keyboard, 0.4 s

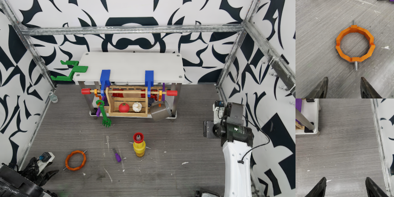R 276 666 380, 5 82 57, 100 -1 -8, 65. L -446 828 270, 42 70 58, 74 10 -67, 52. Camera 889, 0 77 63, 100 1 0

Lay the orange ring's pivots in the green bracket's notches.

L> d1 s1 x1
